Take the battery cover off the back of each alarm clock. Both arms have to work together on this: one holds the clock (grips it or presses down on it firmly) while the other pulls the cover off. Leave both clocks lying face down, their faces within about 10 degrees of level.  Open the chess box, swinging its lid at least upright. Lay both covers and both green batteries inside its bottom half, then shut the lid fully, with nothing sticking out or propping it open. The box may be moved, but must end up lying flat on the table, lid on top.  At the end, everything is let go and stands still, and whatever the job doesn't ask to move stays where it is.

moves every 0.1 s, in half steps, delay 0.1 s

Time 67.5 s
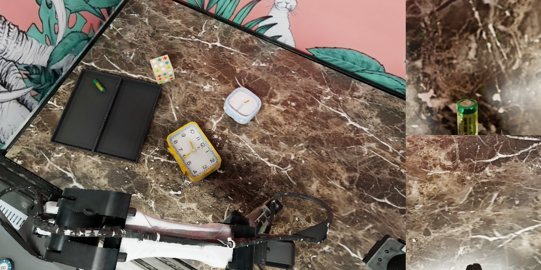C571 R587646247528587540582500443000 L523689253517597516566500425037

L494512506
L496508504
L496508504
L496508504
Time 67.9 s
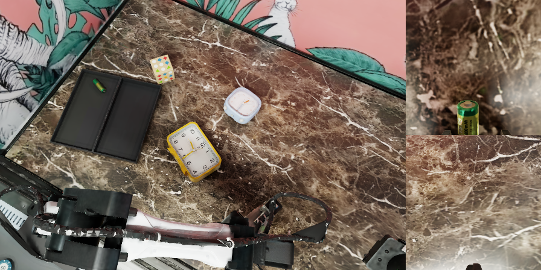C571 R587646247528587540582500443000 L523689253517597516566500425037

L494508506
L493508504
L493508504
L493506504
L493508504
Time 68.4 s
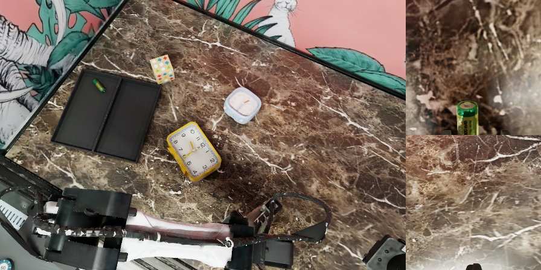C571 R587646247528587540582500443000 L523689253518597516566500425037

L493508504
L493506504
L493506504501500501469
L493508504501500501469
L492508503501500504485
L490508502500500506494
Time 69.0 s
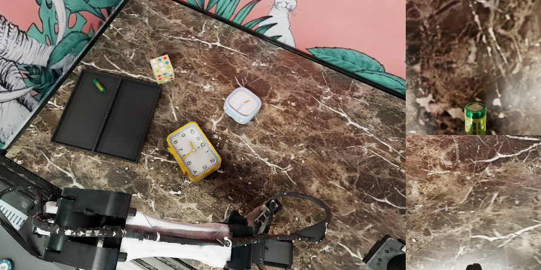C571 R587646247528587540582500443000 L523689253519597516566499425012

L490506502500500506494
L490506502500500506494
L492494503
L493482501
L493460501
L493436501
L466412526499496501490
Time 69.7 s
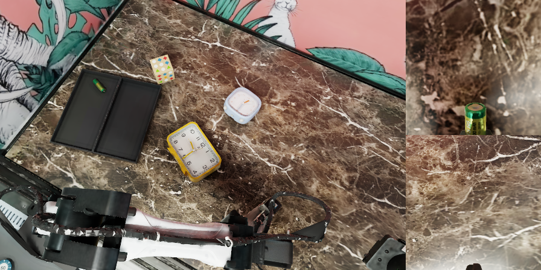C571 R587646247528587540582500443000 L522689254516597517567502425012

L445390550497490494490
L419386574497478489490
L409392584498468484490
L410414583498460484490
